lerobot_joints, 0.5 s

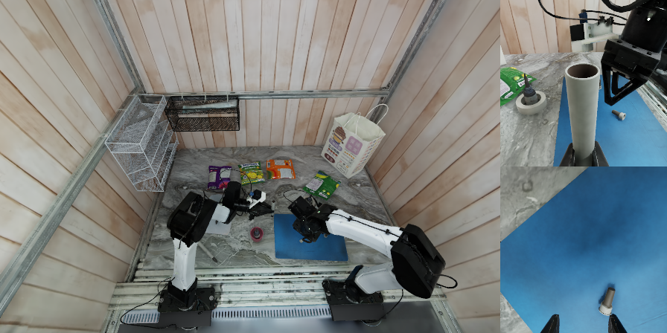R joints 40 81 47 -43 11 79, 226 -158 69, 27 -1 -96, -63 -76 -17, 38. L joints -27 119 52 46 71 18, 302 -28 115, -16 -98 -11, -99 16 2, 13. Camera -117 61 905, 64 -1 -76, -3 -100 -2
{"right_j1.pos": 39.6, "right_j2.pos": 81.4, "right_j3.pos": 47.3, "right_j4.pos": -43.3, "right_j5.pos": 11.2, "right_j6.pos": 79.1, "right_grip.pos": 40, "left_j1.pos": -27.1, "left_j2.pos": 118.8, "left_j3.pos": 52.4, "left_j4.pos": 46.4, "left_j5.pos": 70.9, "left_j6.pos": 18.4, "left_grip.pos": 14}

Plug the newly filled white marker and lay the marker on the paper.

{"right_j1.pos": 51.6, "right_j2.pos": 93.1, "right_j3.pos": 56.2, "right_j4.pos": -57.6, "right_j5.pos": 20.6, "right_j6.pos": 104.6, "right_grip.pos": 34, "left_j1.pos": -27.1, "left_j2.pos": 118.8, "left_j3.pos": 52.4, "left_j4.pos": 46.4, "left_j5.pos": 70.9, "left_j6.pos": 18.4, "left_grip.pos": 0}
